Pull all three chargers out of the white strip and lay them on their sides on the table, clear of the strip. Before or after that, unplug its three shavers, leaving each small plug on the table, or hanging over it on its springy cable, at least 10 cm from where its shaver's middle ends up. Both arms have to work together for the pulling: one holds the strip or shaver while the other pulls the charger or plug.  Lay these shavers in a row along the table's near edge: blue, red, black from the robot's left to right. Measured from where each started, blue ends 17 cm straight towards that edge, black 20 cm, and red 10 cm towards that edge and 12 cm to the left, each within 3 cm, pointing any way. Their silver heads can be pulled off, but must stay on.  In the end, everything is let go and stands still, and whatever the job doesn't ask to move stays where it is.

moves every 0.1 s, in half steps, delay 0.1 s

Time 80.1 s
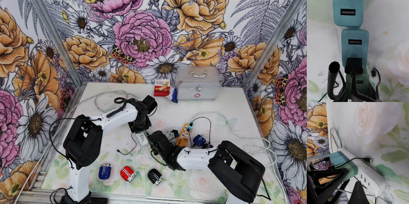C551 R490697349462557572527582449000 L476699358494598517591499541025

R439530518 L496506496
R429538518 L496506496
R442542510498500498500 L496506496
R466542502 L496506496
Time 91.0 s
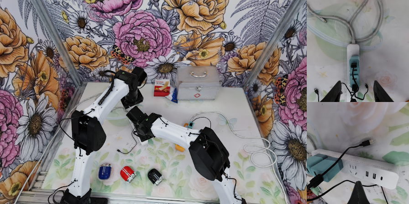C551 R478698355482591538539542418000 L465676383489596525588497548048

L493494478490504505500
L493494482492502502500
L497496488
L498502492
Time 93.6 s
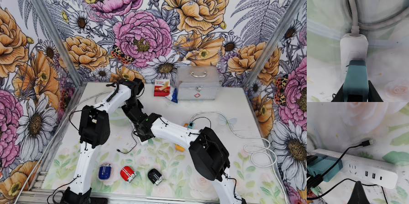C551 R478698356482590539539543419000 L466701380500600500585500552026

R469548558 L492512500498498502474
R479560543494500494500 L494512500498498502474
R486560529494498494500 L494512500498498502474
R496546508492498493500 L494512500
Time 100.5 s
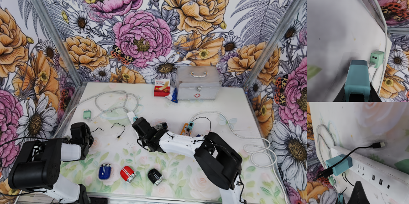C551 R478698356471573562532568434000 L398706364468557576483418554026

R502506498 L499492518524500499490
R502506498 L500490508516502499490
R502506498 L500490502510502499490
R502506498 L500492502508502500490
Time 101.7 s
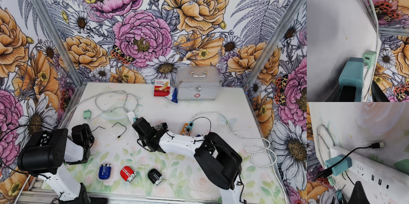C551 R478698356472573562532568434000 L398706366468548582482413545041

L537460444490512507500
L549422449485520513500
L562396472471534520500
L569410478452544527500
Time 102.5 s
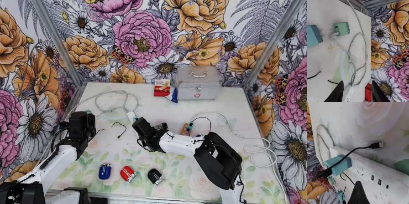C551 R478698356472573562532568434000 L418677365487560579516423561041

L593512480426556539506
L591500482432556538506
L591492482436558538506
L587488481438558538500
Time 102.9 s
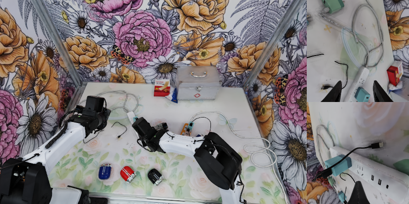C551 R478698356472573562532568434000 L436675369496579561546447571048

L589494481436558538500
L593500480436558538500
L603514480436558538500
L607524477436556540500
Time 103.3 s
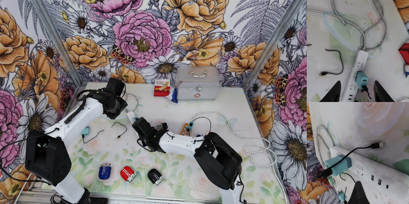C551 R478698356472573562532568434000 L455673375498591542572472563049

L586526471444548535500
L562524466452538531500
L517514453463524524500
L491502454473514520500
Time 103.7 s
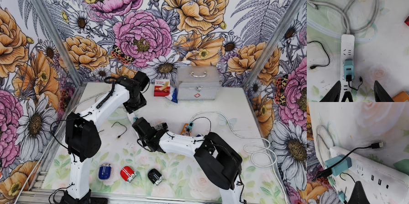C551 R478698356472573562532568434000 L472678378495596527587491549049

L477496455479506515500
L482494465485504511500
L484496473489502509500
L486500475491502509500
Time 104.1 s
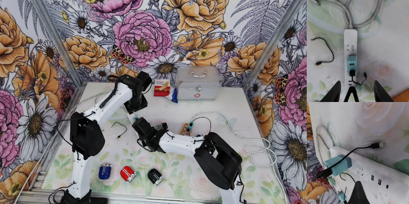C551 R478698356472573562532568434000 L471678375492597522588496547049

L489498481492502506500
L491498487494502506500
L494496492
L496498496
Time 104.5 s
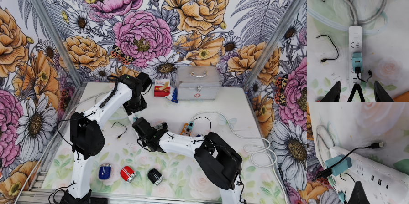C551 R478698356472573562532568434000 L470677373490598518589500547049

hold
L496502502
hold
hold
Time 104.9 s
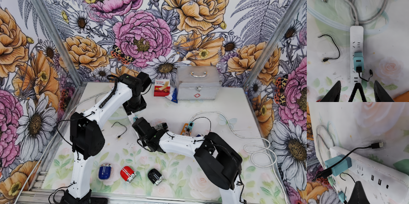C551 R478698356472573562532568434000 L469677373490598518589501547049

hold
hold
L502524500494496496500
L504544500488494493500
R489508515502500502500 L508578500479490487500
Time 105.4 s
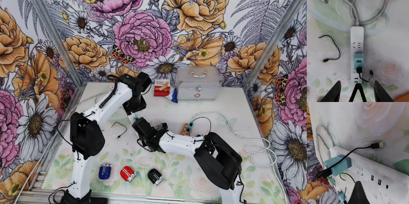C551 R478698356472573562532568434000 L469679372489598517589502547049

R480516529506500504500 L510602499473486482500
R467524548508498506500 L510604501477486481500
R454520561512498507500 L512596501483488481500
R459512557512498507500 L518576503489492483500
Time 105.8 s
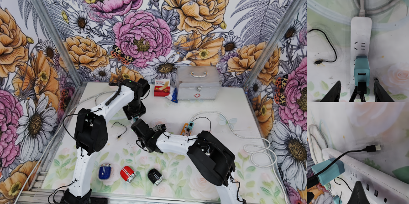C551 R475706359472574561533567434000 L468695372492600503586506550049

R475512544508498506500 L520564505493494484500
R497518518502498500500 L516540507497496486500
R506526506498498494500 L512522503499496488500
R516538493491498489500 L508508506499496490500
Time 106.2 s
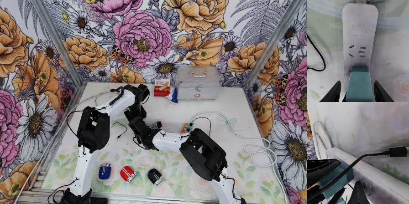C551 R471706364469570564530571437000 L469703371496600499586504551049

R521550487489498487500 L508500506502496492500
R546596461474496472500 L506498504500496494500
R570644436459494458500 L506500502500496494500
R602688402442494443500 L504500502500496494460
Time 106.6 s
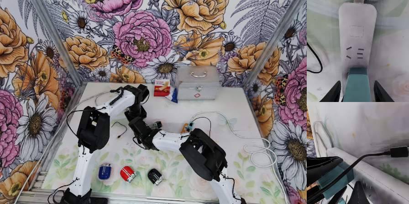C551 R471706364469570564530572437000 L470703372497600500586502551049

R634730370428494430500 L504500502500496496460
R657750348419492421500 L502500500500498498469
R678770327408492411500 L502502500500498500474
R680768323408492411500 L502492504502500498474
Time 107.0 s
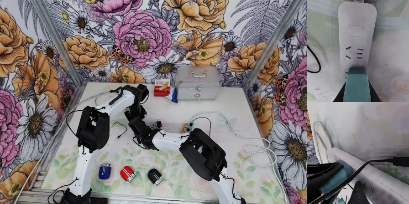C551 R471706364469570564531571437000 L470703372499600500585501552026

R683760319406492412500 L504482506506500498474
R683760321406494412500 L509462513512500493490
R683760321406492412500 L511440521517500491490
R683760321407492414500 L516418527523500489490
R683760321409494413500 L518396535529500486490
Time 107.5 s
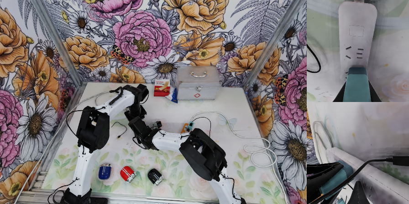C551 R471706364469570564531571437000 L470703372499600500585501553026

R683760321409494413500 L520376539535500482490
R683760321409494413500 L523358543541502479490
R683760321407494414500 L525340547545502477490
R683760321409494413500 L525320551551502477490
R683760321409494413500 L527310550553502475490
R683760321409494413500 L527318552553502475490
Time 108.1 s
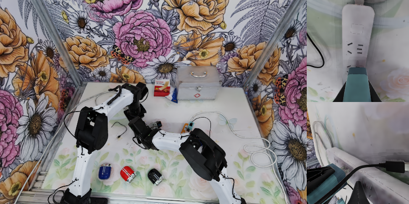C551 R471706364469570564531571437000 L472691375505599510585491552026

R629696376434494436500 L506382530533508516490
R574634431460496460500 L484446507512512557490
R533554476485498483500 L478482499502508558490
R495486516506500506500 L479506483495508544490
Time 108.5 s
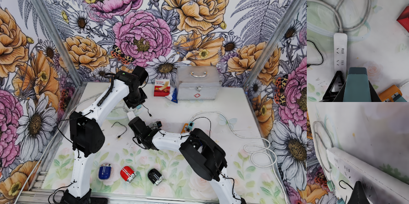C551 R471706364469570564531571437000 L475674383498596527587488549026

R532464462 L468508476492504531490
R568444406 L469494488497502520490
R567446410 L478490497501502514490
R535448448 L484490501503504510490
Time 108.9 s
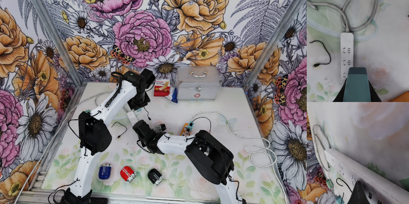C551 R481704353470572563533569436000 L473676379489597523588499548026

R496458492506502506500 L488492503502504506490
R498476502506504502500 L494494502
R498476502506504502500 L496496502
R498476502506502502500 L500496500
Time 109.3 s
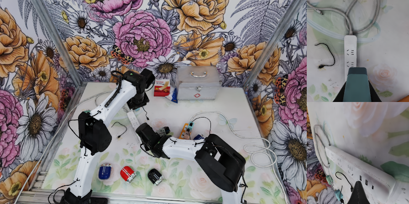C551 R481702352470571563532570436000 L471676379486596523589502546026

R498478502 L502496500
R498478502 L502496500
R498480502 L502496500
R498482502
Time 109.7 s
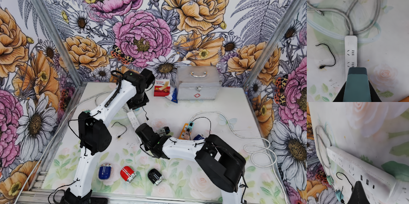C551 R481700353470570565531571437000 L471676379486596523589502546026

R498490500
hold
hold
hold
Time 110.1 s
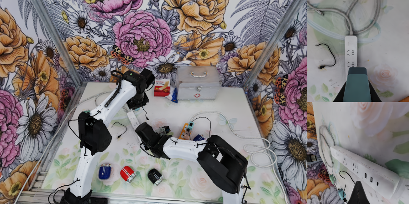C551 R481699353470569565530572438000 L471676379486596523589502546025

hold
L486496501508490496490
L468494500513482491490
R520488495500500500514 L436490498527464482490
R539474488500500500512 L414472507542450471490
R579448475500500500535 L407464518554440467490
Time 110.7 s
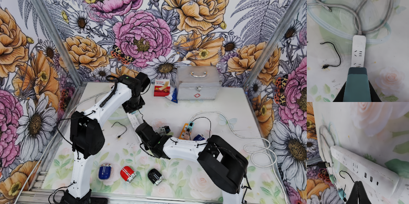C551 R482697352469569565530572438012 L461679375486596524582498557025

R608432467498500500525 L410462530562436464490
R604440472498500498526 L422480537564436464490
R589458479496498496513 L428498534560436464490
R551496483494496494507 L438514536560434464490
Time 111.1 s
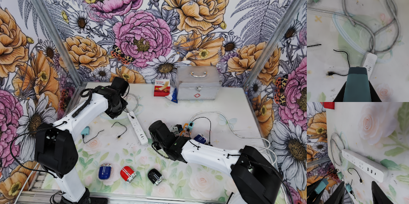C551 R496681348468565569526576440049 L444678373488590542558472576025

R529526484489494491500 L444522537562434464490
R513536489490494493500 L450526537564434464490
R510532493492496494500 L450524539566432464490
R508528496492496496500 L448518541568432464490
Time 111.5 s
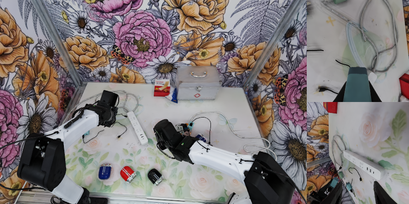C551 R499681346468567567529574440049 L434688373484581556527449582025

R510526497494498496500 L444516539570430464490
R508522498494498496500 L444518537568432466490
R504516500 L444522535566434466490
R500512500 L460538536554450473490
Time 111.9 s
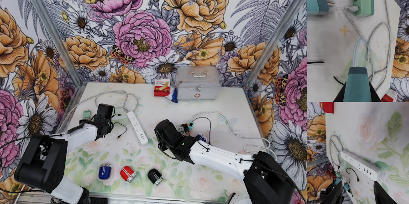C551 R500683346468569566530573438049 L425696373474569568494429570025

R500510500 L476562530541466481490
R500508500 L489554525529482488490
L495534522524490493490
L499504524522494495490
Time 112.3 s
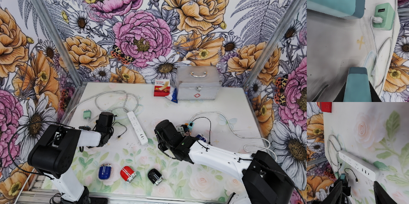C551 R500684346469569565531572438049 L422707375470563571481423561026

L499496518516494495490
L498498508510496497490
L496502504506496498490
L496504502504496500518
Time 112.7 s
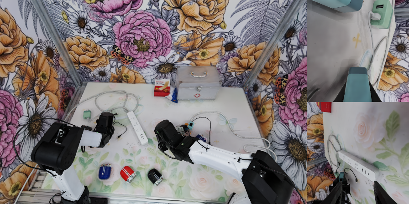C551 R500685346469570565531572438049 L422706377470560574479420556026

L496504500504496500518
L496506500502498500516
L498506496
L500506496
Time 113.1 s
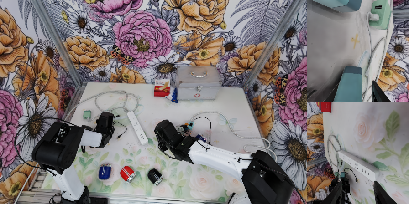C551 R500685346469570565531572438049 L422706378469559575478419554042

L500504496
L509500477
L517496457
L525488442
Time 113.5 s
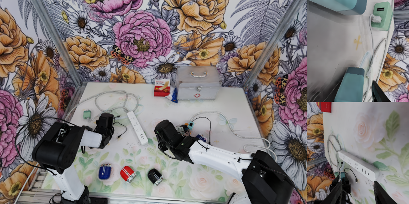C551 R500685346469570565531572438049 L421707375468558575478419554042

L530484434
L521484455
L509488475
L502492492
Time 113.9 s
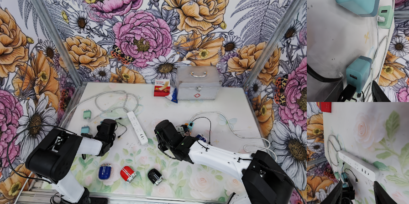C551 R500685346469570565531572438049 L425706368469559575478419554042

L502492494
L504492496
L504492496
L504492498
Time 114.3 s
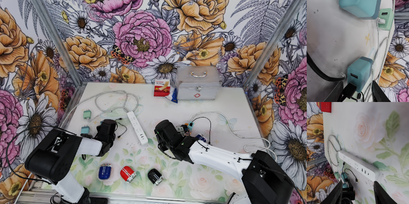C551 R500685346469570565531572438049 L425706367468559574478419555042

L504492500
L504496500
hold
hold
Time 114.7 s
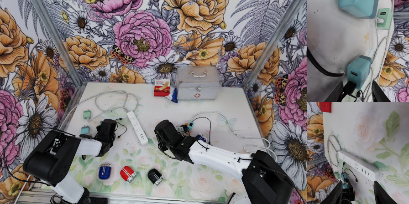C551 R500685346469570565531572438049 L425705367469559574478419555042

hold
hold
L507486486500502504500
L512474471499506510500
L517446457493514518510
